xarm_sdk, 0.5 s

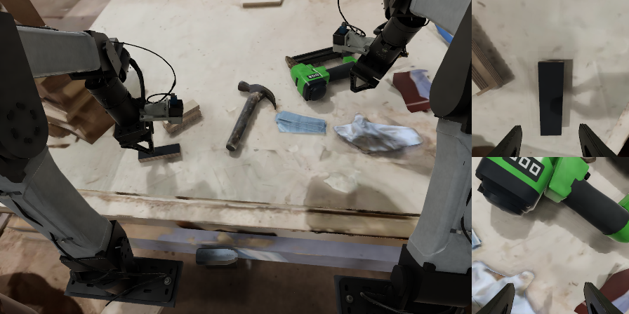R 497 -239 93, 25 11 -96, 82 -55 15, 72. L 293 269 61, 4 -16 -99, -96 -29 1, 58. Camera -83 1 560, 56 10 -82, 10 -99 -5
right.set_servo_cartesian([497.2, -239.2, 92.9, 171.1, -12.8, 58.3])
right.set_gripper_position(664)
left.set_servo_cartesian([292.8, 269.4, 60.6, 179.4, -9.6, -73.3])
left.set_gripper_position(531)

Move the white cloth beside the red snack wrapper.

right.set_servo_cartesian([472.2, -249.2, 107.6, 176.4, -13.4, 30.1])
right.set_gripper_position(668)
left.set_servo_cartesian([291.1, 266.5, 56.4, 178.5, -9.3, -73.6])
left.set_gripper_position(539)
